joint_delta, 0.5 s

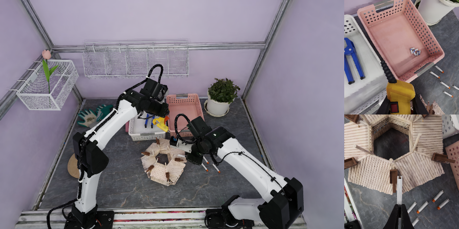R joints 34 73 66 -63 -11 -38, 214 -125 167, 18 35 -92, 95 -31 6, 6. L joints -36 121 126 -58 5 -12, 430 -26 221, 43 -43 -80, -47 -86 21, 29. Camera -136 -53 874, 64 -1 -77, -2 -100 0

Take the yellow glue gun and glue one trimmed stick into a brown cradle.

R501530504489481485494 L505506502498502504471
